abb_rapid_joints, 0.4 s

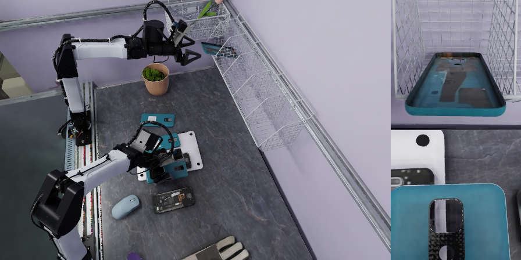R joints 45 108 73 -30 25 42, 360 -52 66, 57 -3 -82, -7 -100 -1, 76. L joints 4 103 91 -1 4 2, 567 335 318, 97 1 -23, 1 -100 0, 93. Camera 352 -465 929, 15 55 -82, 97 -26 0
T_ROB_R: MoveAbsJ [44.8,107.7,73.0,-29.6,25.3,42.3], vmax, fine, tool0;
T_ROB_R: g_MoveTo 75.7;
T_ROB_L: MoveAbsJ [4.2,102.5,90.6,-0.8,3.7,1.6], vmax, fine, tool0;
T_ROB_L: g_MoveTo 92.6;

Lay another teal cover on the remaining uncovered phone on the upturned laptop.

T_ROB_R: MoveAbsJ [46.5,118.5,83.9,-28.7,25.7,43.6], vmax, fine, tool0;
T_ROB_R: g_MoveTo 62.4;
T_ROB_L: MoveAbsJ [4.5,111.5,99.8,0.2,5.4,1.3], vmax, fine, tool0;
T_ROB_L: g_MoveTo 93.2;
